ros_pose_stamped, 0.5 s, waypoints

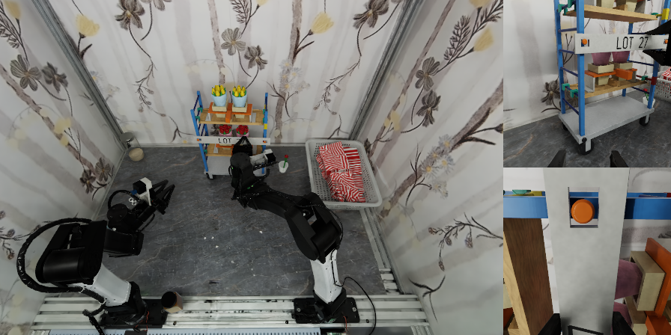R 508 -44 266, 100 -7 1, 1 -1 -100, 33. L 368 232 190, 81 -57 10, -58 -82 1, 33. Camera -123 -67 891, 63 0 -77, -1 -100 0
right_pose: {position: {x: 0.5082, y: -0.0437, z: 0.2659}, orientation: {x: -0.483, y: 0.513, z: -0.520, w: 0.483}}
right_gripper: {position: 0.0333}
left_pose: {position: {x: 0.3677, y: 0.2323, z: 0.1903}, orientation: {x: 0.640, y: -0.199, z: 0.707, w: 0.228}}
left_gripper: {position: 0.0326}

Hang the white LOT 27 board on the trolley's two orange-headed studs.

right_pose: {position: {x: 0.5103, y: -0.0429, z: 0.2658}, orientation: {x: -0.481, y: 0.519, z: -0.518, w: 0.480}}
right_gripper: {position: 0.0216}
left_pose: {position: {x: 0.3677, y: 0.2323, z: 0.1904}, orientation: {x: 0.639, y: -0.199, z: 0.707, w: 0.228}}
left_gripper: {position: 0.0330}
